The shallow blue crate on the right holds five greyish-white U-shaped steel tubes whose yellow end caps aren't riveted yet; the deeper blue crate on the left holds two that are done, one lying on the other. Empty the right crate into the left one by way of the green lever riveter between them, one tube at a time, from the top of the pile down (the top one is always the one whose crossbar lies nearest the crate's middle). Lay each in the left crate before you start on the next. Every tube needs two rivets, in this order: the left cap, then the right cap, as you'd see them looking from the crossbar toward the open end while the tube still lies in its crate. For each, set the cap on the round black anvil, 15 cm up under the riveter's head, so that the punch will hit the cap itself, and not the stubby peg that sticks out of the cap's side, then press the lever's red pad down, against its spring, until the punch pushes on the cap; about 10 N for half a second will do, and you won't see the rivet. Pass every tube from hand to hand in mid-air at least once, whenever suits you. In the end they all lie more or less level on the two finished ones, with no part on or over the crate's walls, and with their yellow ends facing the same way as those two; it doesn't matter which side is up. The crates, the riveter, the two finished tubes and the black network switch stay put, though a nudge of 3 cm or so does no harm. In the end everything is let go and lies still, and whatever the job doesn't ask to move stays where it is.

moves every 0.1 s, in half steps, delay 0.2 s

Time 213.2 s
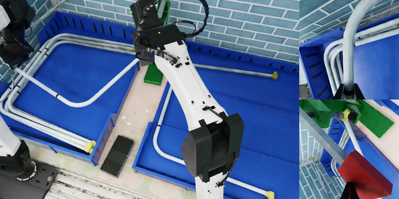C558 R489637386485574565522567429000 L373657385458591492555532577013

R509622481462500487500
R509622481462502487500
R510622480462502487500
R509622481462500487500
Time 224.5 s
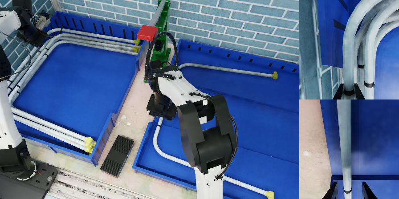C558 R506693352501600502595500468034 L371684442482591537590531468013

L501528496494500500490
L501520496
L501520496
L501520496
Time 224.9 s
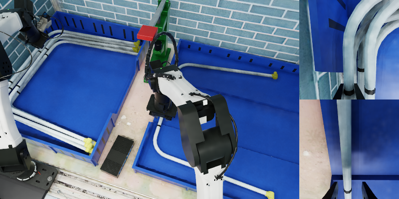C558 R506693352501600502595500468034 L371686442482591536589530467013

L501518496
R501508502 L499506498498500501514
R501514504 L500494500500502500513
R501522504 L500494500500502500511
R501528502 L500482500
R500534500 L504454492
R500538500 L506434486
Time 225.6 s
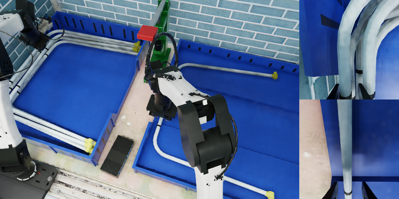C558 R506694352500600503595500468034 L371689442483592535589530466025

R499532503 L509406476
R499526503 L511382467
R499522503 L513362467506498500500
R499522498 L512362477511498501500
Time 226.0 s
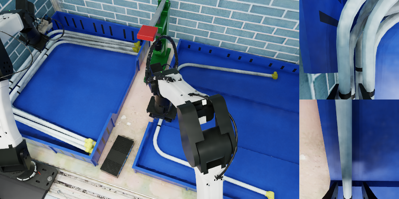C558 R506696352500600504595501468034 L371688440482593533589529465025

R501522497 L518370484516496497500
R501522497 L519384481515494495500
R501520497 L521396481515492493500
R499514498 L520402483515492493500
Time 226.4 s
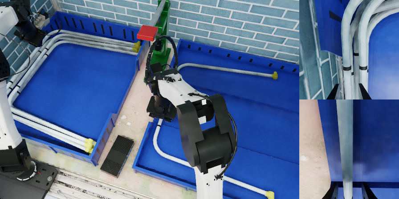C558 R506696352500600504595501468034 L372679437483593531589528465025

R500504500 L517406486515494493500
L515408489515494493500
L514408491517494495500
L515406493517494495500
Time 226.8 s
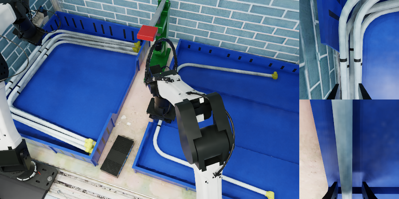C558 R506699352501600502595500468034 L374675434485594530591525467025

L515404493519494494500
L513408494518494497500
L510412497518496497500
L508418500516496499500
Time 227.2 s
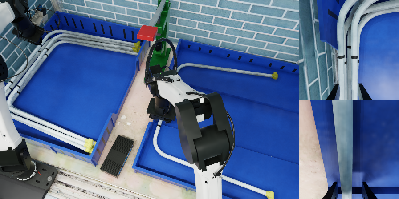C558 R506699352501600502595500468034 L376672433487594530592523469025

L506422500516498499500
L507422502517498501500
L506424500517498501500
L505428503517498501500
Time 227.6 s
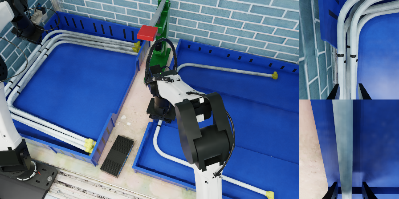C558 R506699352501600502595500468034 L376671432488595530593522470025

L501444502515498500500
L498472501506498500500
hold
L498516501
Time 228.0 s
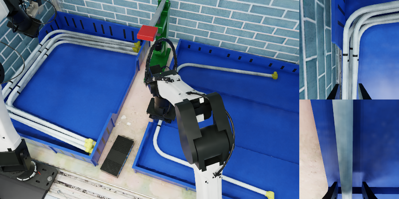C558 R506699352501600502595500468034 L377661433487592538593524472025

L498518501
L498518501
L499516503
L499516503
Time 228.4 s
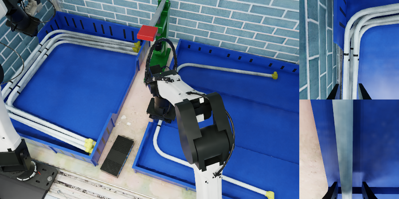C558 R506699352501600502595500468034 L377660432487591538593524473025

L499516503
L498514501
L498508501
hold
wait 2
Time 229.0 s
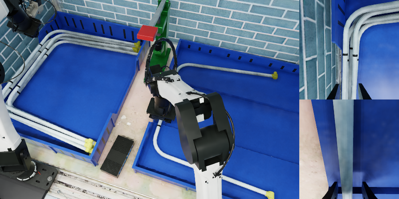C558 R506699352501600502595500468034 L377662433487592537593524472025

R496500501500500500467 L519496488502490487475
R494500502500500500467 L541490477503480476475
R494500502500500500486 L563482461502472466491
R498502501499500498489 L583466451504470461500
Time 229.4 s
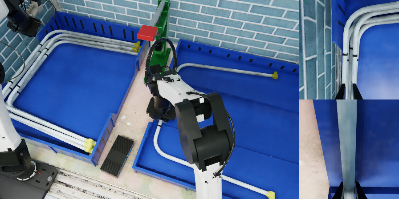C558 R506699352500600502595501468014 L377662432488592536594522475004

R501502502499502498489 L575450453508474466500
R501496502499502498489 L575438451510476465500
R502492499 L572440448508474466500
R502490499 L573450446506476467500
